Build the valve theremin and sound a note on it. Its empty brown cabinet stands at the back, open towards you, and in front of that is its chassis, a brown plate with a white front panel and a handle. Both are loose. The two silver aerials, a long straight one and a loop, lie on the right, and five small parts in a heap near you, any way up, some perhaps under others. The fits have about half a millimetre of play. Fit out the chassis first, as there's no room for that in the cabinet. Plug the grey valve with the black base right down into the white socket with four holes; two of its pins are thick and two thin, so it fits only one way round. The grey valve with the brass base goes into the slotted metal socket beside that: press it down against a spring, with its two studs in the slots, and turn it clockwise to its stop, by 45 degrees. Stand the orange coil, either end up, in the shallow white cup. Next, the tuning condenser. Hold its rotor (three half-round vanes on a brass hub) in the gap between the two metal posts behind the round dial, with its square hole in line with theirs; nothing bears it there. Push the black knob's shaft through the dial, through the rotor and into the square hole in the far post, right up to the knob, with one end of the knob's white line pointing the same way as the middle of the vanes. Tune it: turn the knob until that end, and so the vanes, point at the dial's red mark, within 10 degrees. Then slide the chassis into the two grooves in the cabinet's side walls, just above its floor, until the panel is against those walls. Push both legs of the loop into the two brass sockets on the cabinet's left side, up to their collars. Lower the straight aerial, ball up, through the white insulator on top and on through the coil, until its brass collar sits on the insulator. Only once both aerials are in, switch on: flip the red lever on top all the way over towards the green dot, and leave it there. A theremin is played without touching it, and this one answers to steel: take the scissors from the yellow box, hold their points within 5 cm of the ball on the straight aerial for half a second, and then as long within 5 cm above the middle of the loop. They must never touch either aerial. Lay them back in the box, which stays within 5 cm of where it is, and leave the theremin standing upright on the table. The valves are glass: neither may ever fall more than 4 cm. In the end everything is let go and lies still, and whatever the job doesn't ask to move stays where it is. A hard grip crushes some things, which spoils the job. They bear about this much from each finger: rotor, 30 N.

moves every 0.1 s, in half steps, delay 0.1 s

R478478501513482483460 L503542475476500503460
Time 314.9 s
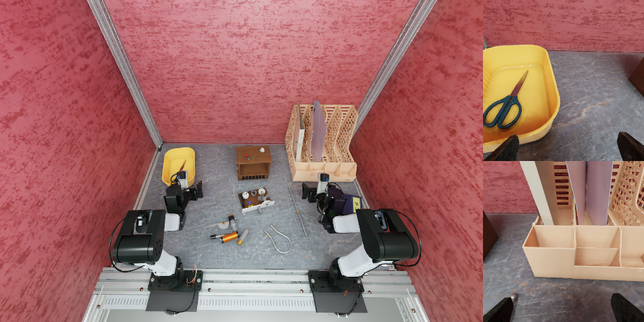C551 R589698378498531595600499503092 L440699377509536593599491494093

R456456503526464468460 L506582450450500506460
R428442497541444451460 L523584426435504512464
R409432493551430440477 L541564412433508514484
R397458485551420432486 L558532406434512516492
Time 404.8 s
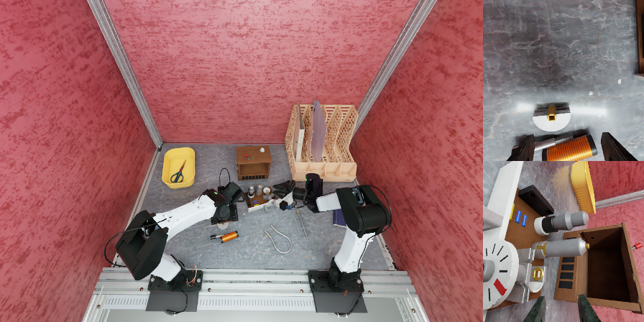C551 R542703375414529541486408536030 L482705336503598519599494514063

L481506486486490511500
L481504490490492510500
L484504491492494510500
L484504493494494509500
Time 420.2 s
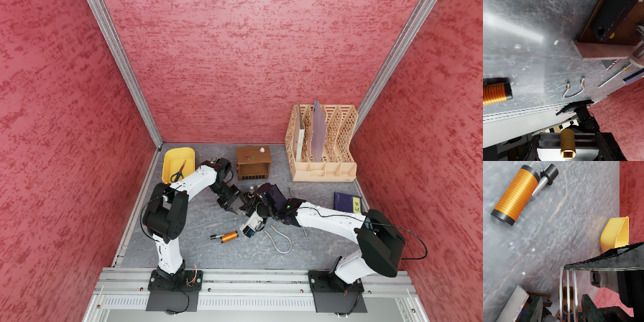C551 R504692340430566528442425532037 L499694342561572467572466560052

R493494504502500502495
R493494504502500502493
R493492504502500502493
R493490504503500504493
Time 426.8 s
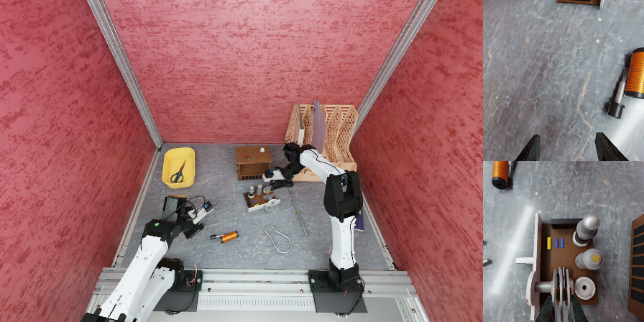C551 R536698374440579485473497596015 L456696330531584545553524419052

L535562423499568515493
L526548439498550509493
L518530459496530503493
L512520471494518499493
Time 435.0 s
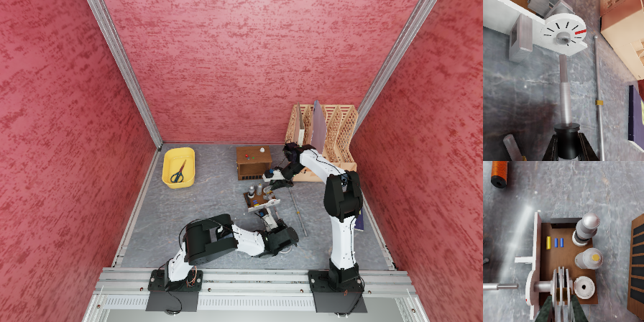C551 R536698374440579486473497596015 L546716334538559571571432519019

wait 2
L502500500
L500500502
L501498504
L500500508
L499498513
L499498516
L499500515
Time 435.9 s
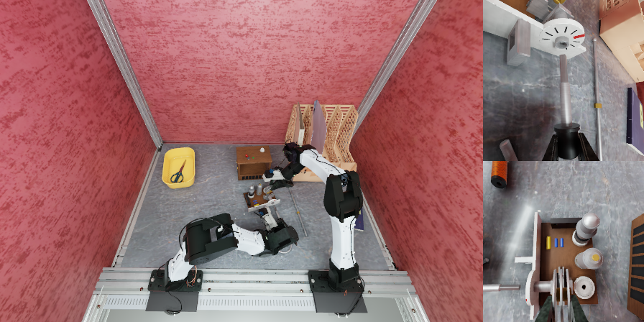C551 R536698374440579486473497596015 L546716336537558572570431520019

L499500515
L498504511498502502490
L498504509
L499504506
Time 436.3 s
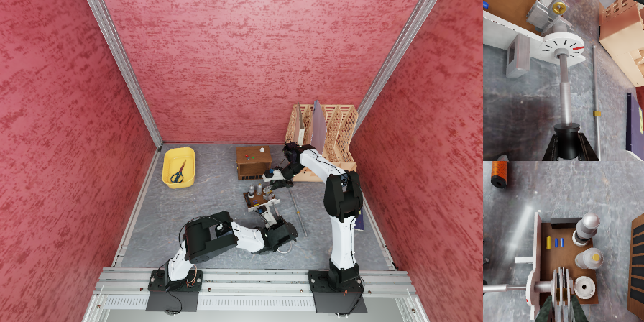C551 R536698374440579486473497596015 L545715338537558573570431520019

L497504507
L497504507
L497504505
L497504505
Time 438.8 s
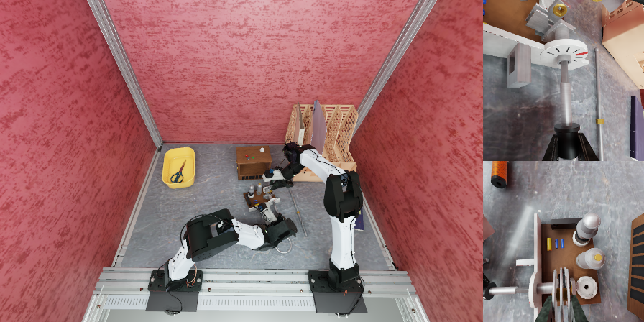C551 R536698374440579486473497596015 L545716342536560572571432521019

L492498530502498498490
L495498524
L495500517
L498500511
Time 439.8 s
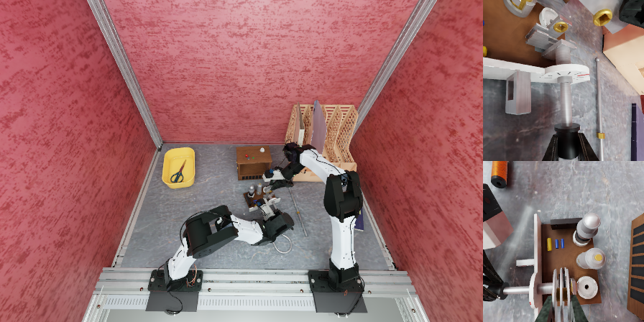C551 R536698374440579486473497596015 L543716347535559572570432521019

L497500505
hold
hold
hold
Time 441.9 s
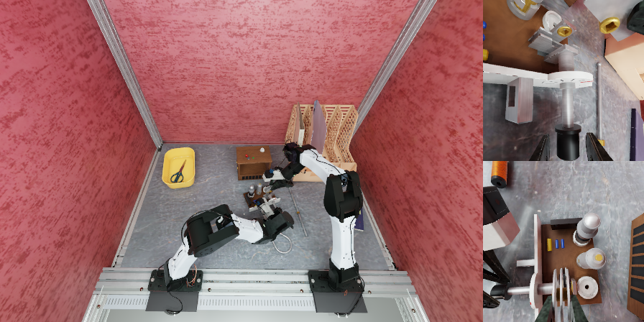C551 R536698374440579486473497596015 L543716348534559573568431524035

L479514496495496517500
L457532489491494535500
L452534484489492547500
L454528483489492553500
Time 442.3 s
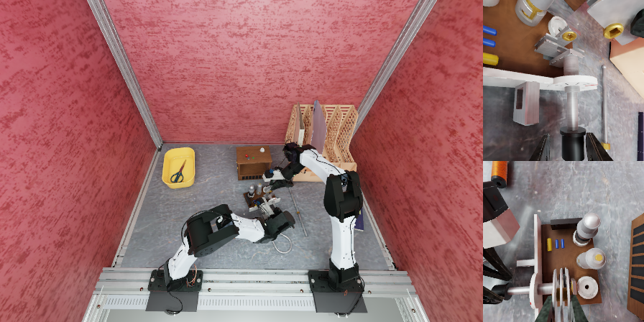C551 R536698374440579486473497596015 L542716348528562573572436527035

L466520485489494553500
L474514485489494553500
L476514485490496551500
L478512484491498547500
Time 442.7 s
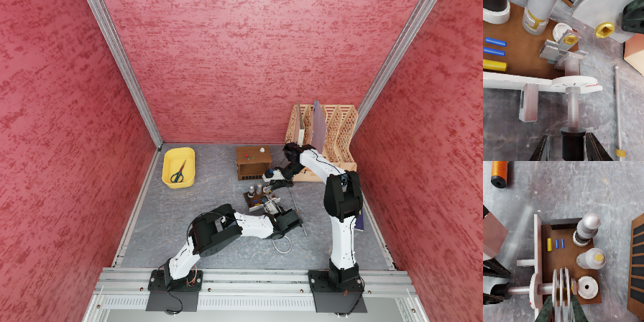C551 R536698374440579486473497596015 L542716348513569571582452531035

L474512485493498544500
L475510489494498542500
L476508491494498540500
L476508491494498538500
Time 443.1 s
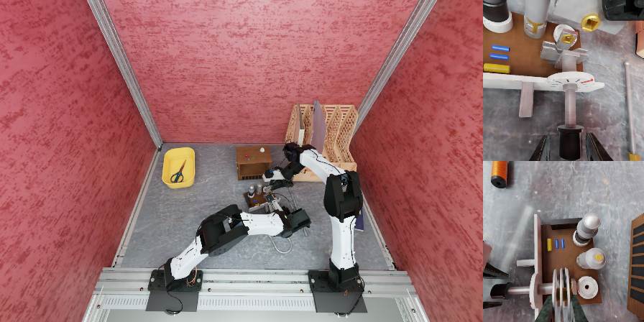C551 R536698374440579486473497596015 L542716348501572570588467533035

L476506491496498538500
L478506492495498536500
L484506493496500531500
L489506494497500527500
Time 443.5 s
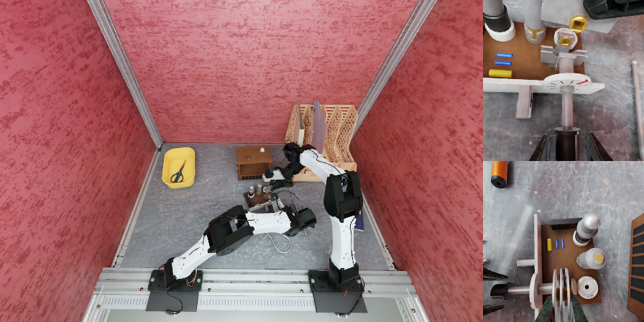C551 R536698374440579486473497596015 L543715349491572568591479535035

L494504493498500521500
L499504494499500515500
L494504493500500512500
L490504492500500510500
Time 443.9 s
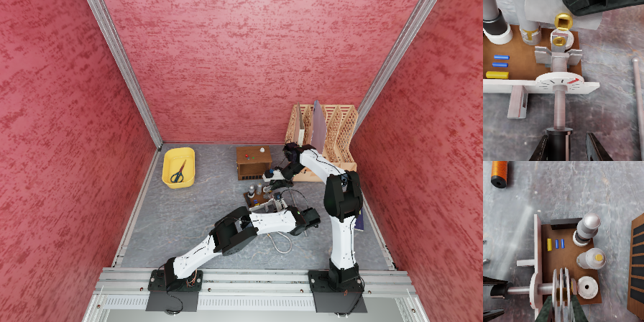C551 R536698374440579486473497596015 L545715349487572568592484535035

L488504492500500508500
L491504494500500508500
L491504494500502508491
L491504494500502508491
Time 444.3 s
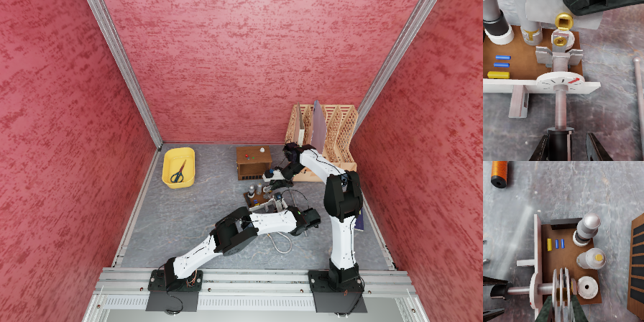C551 R536698374440579486473497596015 L544716349485572568592485535034

L492504493499502506482
L493504495499502506482
L495504497499500504485
L496504499498500502487
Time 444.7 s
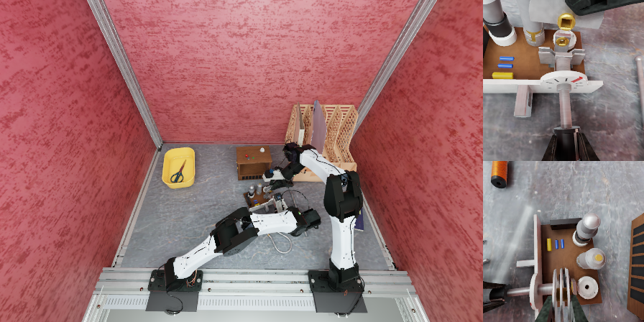C551 R536698374440579486473497596015 L544715348484571568593487535020

L496502499498500502491
L496502499498500502491
L496502499498500500491
L498502498
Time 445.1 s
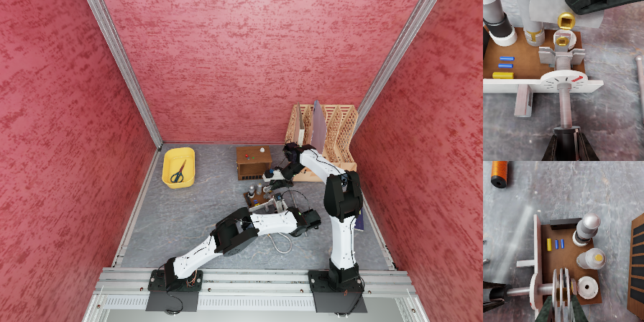C551 R536698374440579486473497596015 L544716348484571568593487535020

L498502498
L498502498
hold
L498502498
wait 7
R498502500501498504500 L524496507505502483490
R496504499501494506500 L548490515509504465490
R496512501500494508500 L552484514513504452490
R498520502498492509500 L554476513512506442490
R499530504494494509500 L552470514515506436490
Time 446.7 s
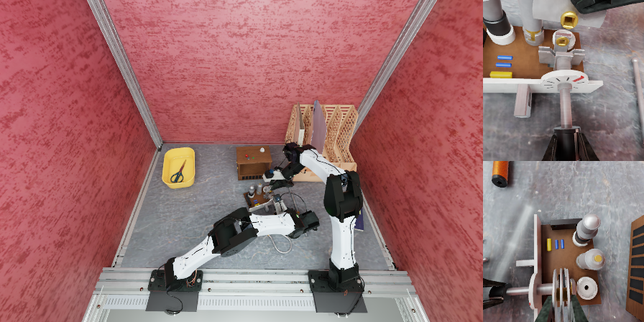C551 R536698375440579486471496596015 L544716348489569572592480533019

R499542506491494508500 L548466513516506431490
R499546504489496506500 L546462513516506431490
R497542505489498504500 L544458513516504431490
R495528505493498504500 L537460511517504435490
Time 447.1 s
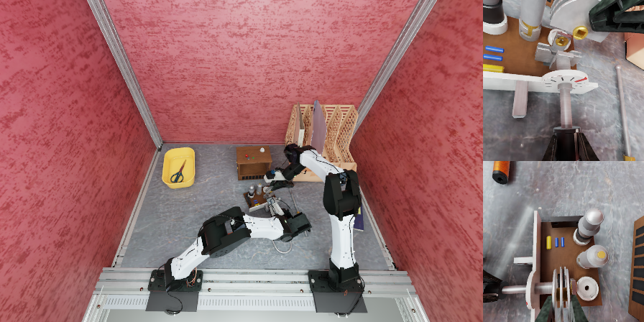C551 R537701375439577483469496595015 L544716348505564577586458530019

R495520505495498505500 L530462506516504439490
R495518505495500505500 L517472503512504450490
R495520503493500504500 L506482499510504461490
R495520503493500504500 L502490498507504474490
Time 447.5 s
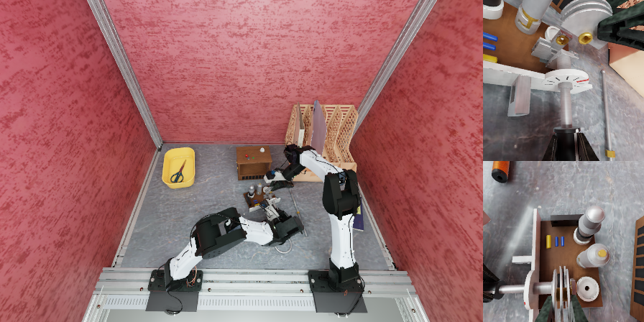C551 R537702375438577483469496595015 L544716348519556580574438525019

R495520503493500504500 L498494498503502483490
R496518501495500503500 L500494500500502490490
R498512498 L500494500
L500494500
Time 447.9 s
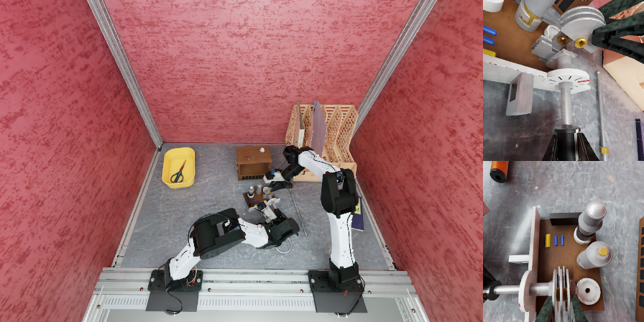C551 R537704376437576481469498595015 L543717348524552582570432523019

L500494500
L500494500
L500496500
L500496500
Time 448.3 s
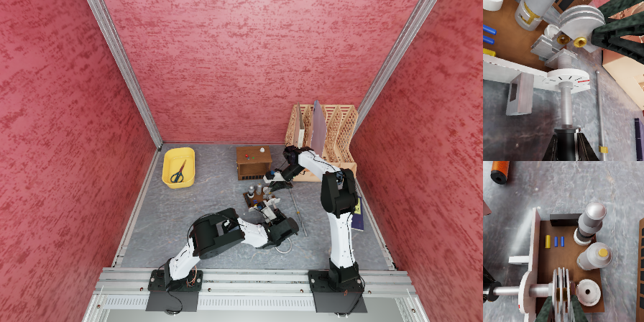C551 R537704376437575481469498595015 L543716348525553581569432523019

L500496502
hold
hold
hold
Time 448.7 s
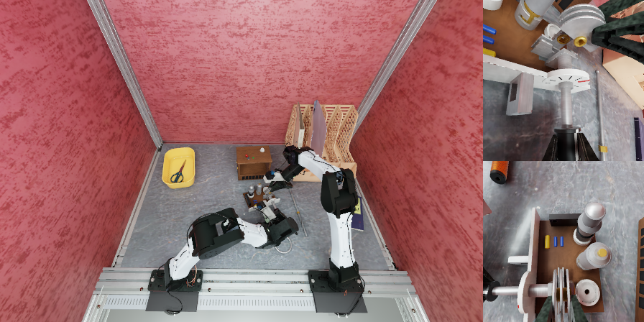C551 R537704376437575481469498595015 L543716347525553581569432523019

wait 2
R502502500 L498504498499500504490
R501502504500502498500 L493510497496500509490
R499504504501502496500 L496506501494500509490
R498504502 L499502504495500507490
R498506500501502496500 L499500506495498505490
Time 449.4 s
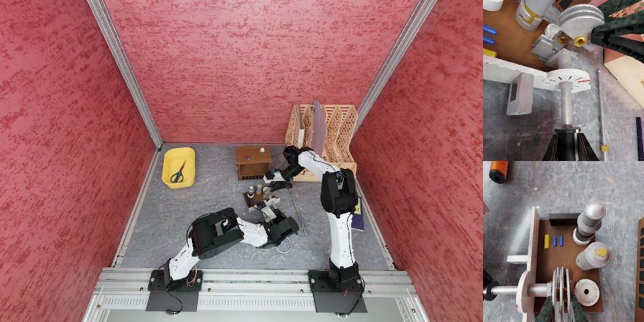C551 R536704376437575482469497595015 L543716347525555580571433524019

R497508496501504494500 L502500508
R497508495501502494500 L502500508
R498506498503502493500 L502500508
R498502502503502495500 L502500508
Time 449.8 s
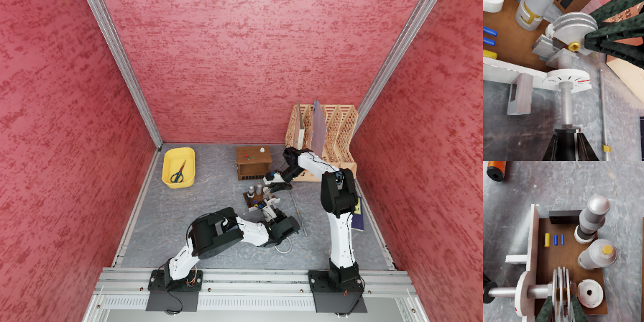C551 R537706375437575481470499595015 L543716347523556579572435525019

R498502500503502495500 L502500508
R498502500503502495500 L502500508
R498500500503502495500 L501500506
R498496500503500495500 L501502504
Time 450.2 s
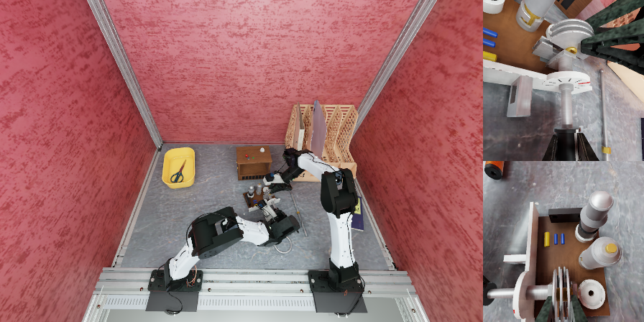C551 R537708375437575482471499596015 L543716348523557579572436526019

R498494500503500495500
R498492500503500495500
R498492500503500495500
R498492500503500495500
R498492500
R500492502
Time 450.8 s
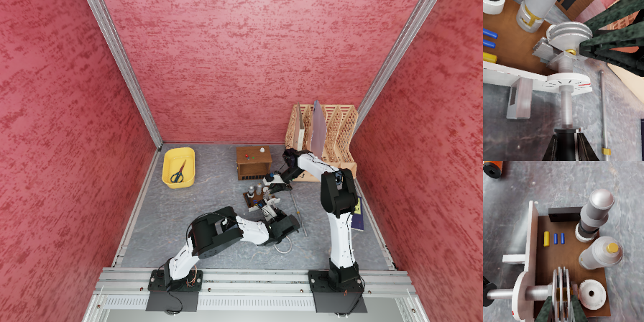C551 R537708375437576482471499596015 L543716348523557579572436526019

R500492502
R500490502
R500490502
R500490502
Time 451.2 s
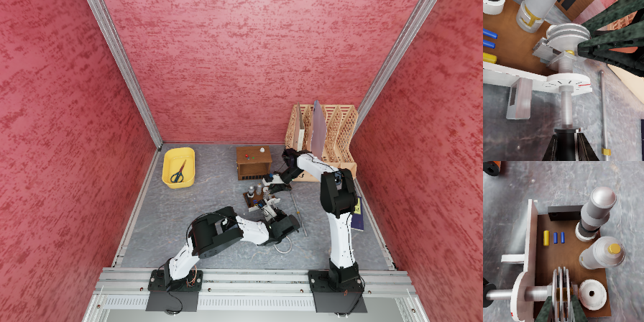C551 R537708375438577482471499596015 L543716348523557579572436526019

R500490502
R500492500
R500494500
hold
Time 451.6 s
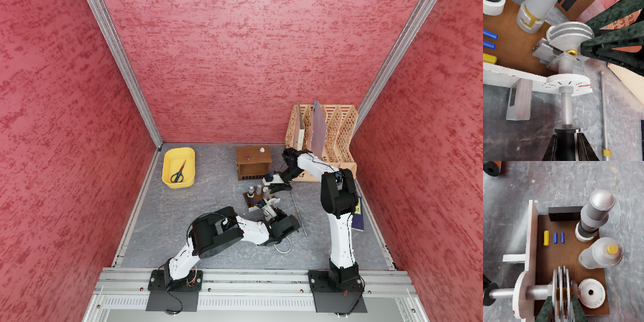C551 R537707375439577483471498596015 L543716348522557579572435526019

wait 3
R498502502
R499502504
R499506504502500500500
R498510502
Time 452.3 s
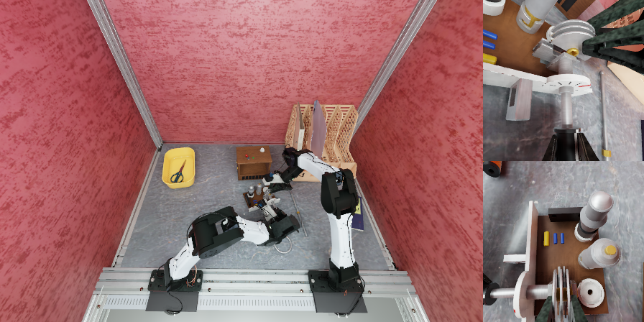C551 R537707375439577483471498596015 L543716348522557579572435526019

R498516500
R500518498
R500520498500502500500
R499520496
R500516498
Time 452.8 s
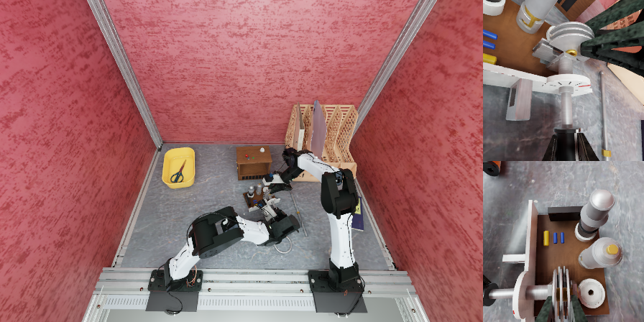C551 R537708375439577483471498596015 L543716348522557579572435526019

R500512498
R500510498
R500510498
R500510498
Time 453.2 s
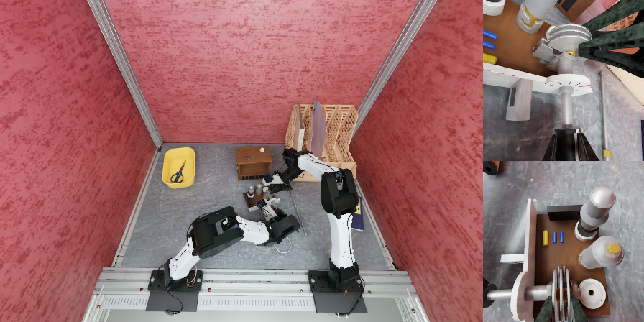C551 R537708375439577483471498596015 L543716348522557579572435526019

R500508498
R500506498
R500504498
hold
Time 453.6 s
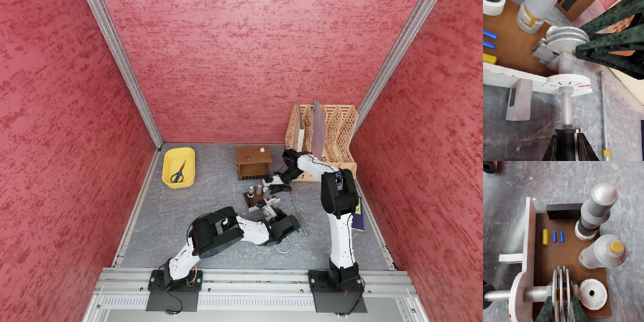C551 R537709375438577484472498596015 L543716348522557579572435526019

hold
hold
hold
hold
hold
L500502498
L501500496
L501500496
R498502498
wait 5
L500500500498502500490
L500500502
L499500504
L499498506
L498498511
L495498513
L495500515
L495500513
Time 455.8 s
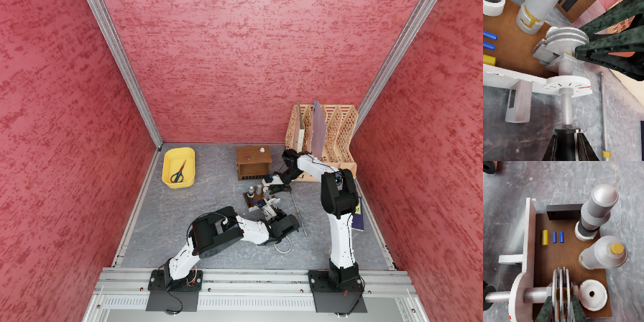C551 R536709375438577484472498596015 L543716349522557579571435526019

L496500509
L496500509
L496500509
L496500509
